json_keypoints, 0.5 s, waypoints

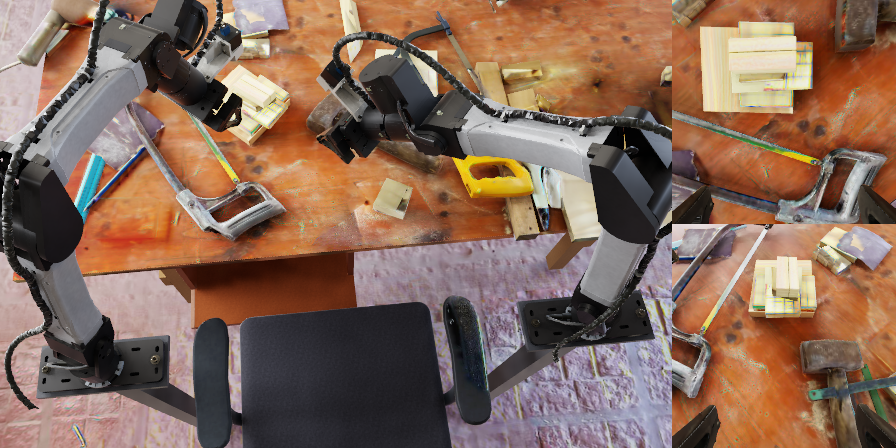R 334 -22 152, 51 57 -65, 74 -67 1, 89. L 376 182 165, 26 -24 -94, -67 -74 0, 93. Camera -223 21 983, 41 -2 -91, -9 -100 -2
{"right": {"points": [272.9, -89.6, 229.6, 293.9, 14.8, 151.9, 375.0, -58.0, 152.5]}, "left": {"points": [344.6, 210.8, 277.3, 338.3, 140.6, 165.0, 414.0, 224.3, 165.2]}}

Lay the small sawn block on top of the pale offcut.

{"left": {"points": [345.2, 210.5, 275.8, 338.3, 140.4, 163.4, 414.3, 224.3, 163.4]}}
